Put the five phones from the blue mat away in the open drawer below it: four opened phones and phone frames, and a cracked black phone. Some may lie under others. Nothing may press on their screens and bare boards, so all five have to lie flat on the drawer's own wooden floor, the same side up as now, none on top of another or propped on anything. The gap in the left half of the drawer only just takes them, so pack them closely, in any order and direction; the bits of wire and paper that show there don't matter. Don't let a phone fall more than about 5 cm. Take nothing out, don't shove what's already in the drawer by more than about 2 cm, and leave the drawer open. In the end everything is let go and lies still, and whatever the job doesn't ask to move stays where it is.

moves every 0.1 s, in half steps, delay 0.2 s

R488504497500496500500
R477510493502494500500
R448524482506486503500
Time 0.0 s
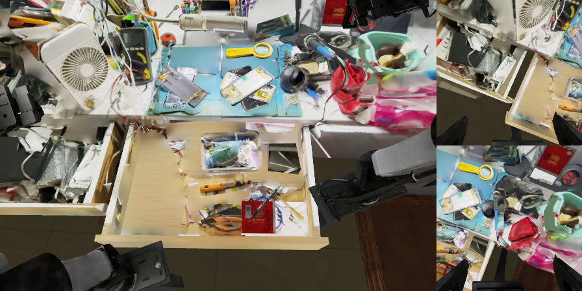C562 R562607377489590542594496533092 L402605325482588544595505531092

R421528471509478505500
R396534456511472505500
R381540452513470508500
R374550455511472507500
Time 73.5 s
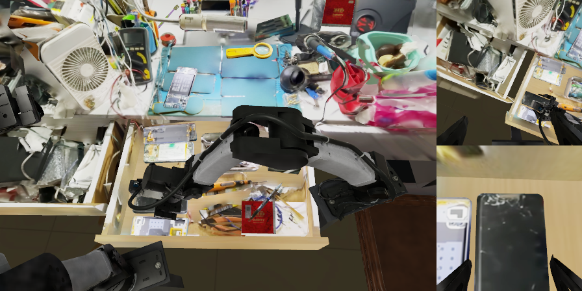C562 R441708308448585505502496600085 L402605325482588544595505531092

R488452501
R482416502497498506500 L507508507
R472382501499498512500 L516516514500504500500
R461332503500498518500 L536538532498508500500
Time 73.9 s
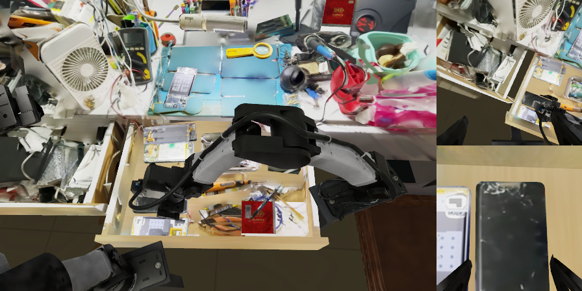C562 R444708307454589504502496600085 L402605326482588544595505531092

R455300505500500520500 L557554547498512500500
R476292515499506522500 L576574559496514500500
R499294524501512524500 L583584564496512500500
R542320537500522518500 L589590569496512500500
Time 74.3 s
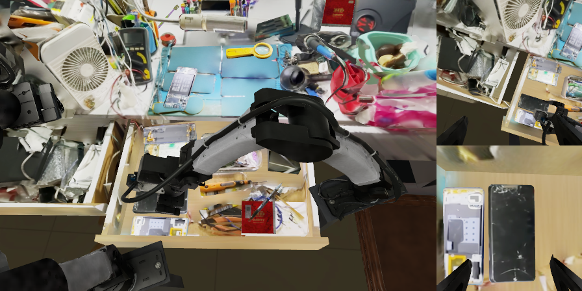C562 R447691307458591504501496600085 L409611333486588546597504522092

R579354550501530510500 L586596571494510499500
R604390559502536504500 L586604573490510499500
R613406570502542502500 L586608573488512499500
R618414576502544504500 L584606574490512501500
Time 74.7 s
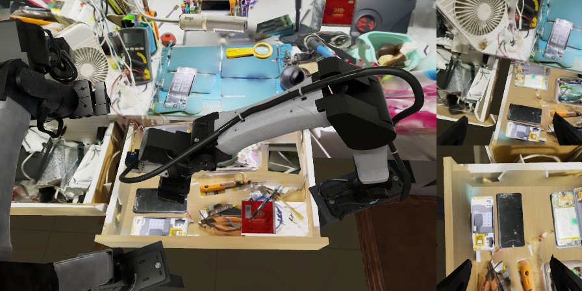C562 R457665308454589505507498600085 L426624346492587549599504510092

R618414576503546506500 L584606574492514501500
R622422575504546504500 L584606576492514501500
R624426573504546504500 L584606576490516501500
R624432573504546504500 L581604582492516503500
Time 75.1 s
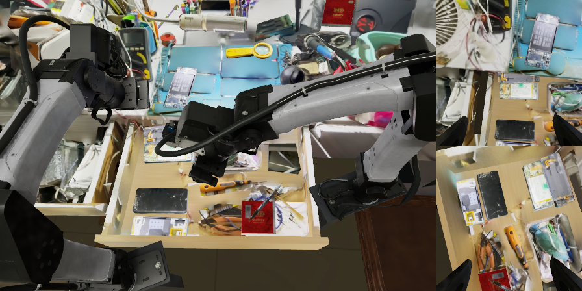C562 R479654316460591513526497597085 L441640360498588547600503499092

R627434571502546504500 L581590596496518502500
R627436569502544504500 L572570605500518500500
R627438567502542504500 L562562608502518500500
R618442562504540502500 L542548604504516500500
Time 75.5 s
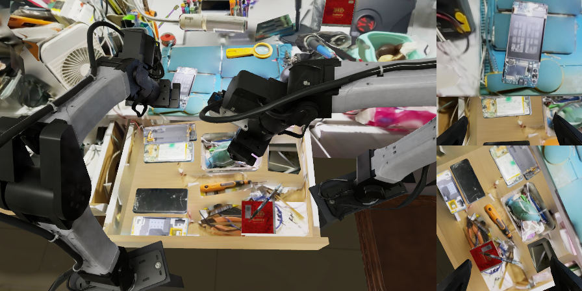C562 R502644325467592520546497589085 L454659373502591542599503488092

R610446557504536502500 L529538598502516500500
R589454549504528502500 L520526583502514500500
R570456542504522504500 L512520568502514500500
R541460531503512506500 L507518545500510500500
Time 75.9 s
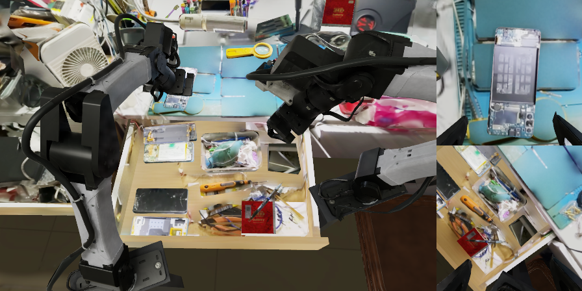C562 R523637334475593526564496577085 L460667390504590543598504482092

R521462525505506509500 L504516531498508500500
R504464519505502511500 L500512516
R496464516507500511500 L497510510
R490466513507500509500 L495508505
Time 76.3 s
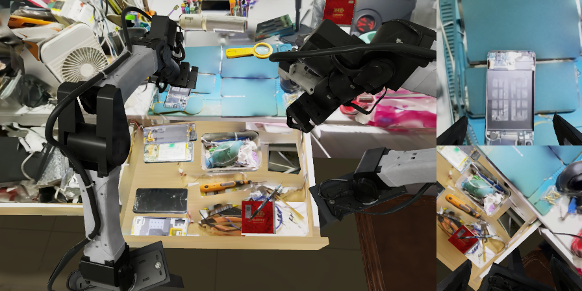C562 R533636338479594527571495571085 L463669396506590543597504478092

R490466513507500509500 L495508505
R490466513507500509500 L495508505
R490466513507500509500 L495510505
R488468513507500509500 L495510505
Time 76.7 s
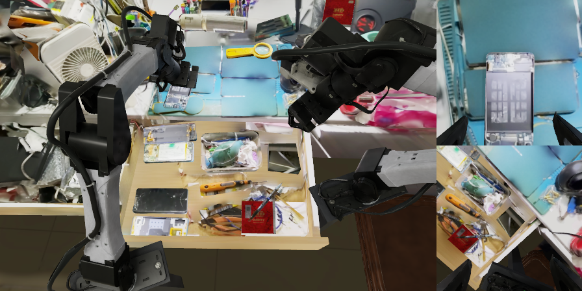C562 R533636338479594527571496571085 L463669397506590543597504477092

R488468515507500509500 L493510505
R488468515507500509500 L494510503
R488468515507500509500 L494508503
R488468515507500509500 L494508503
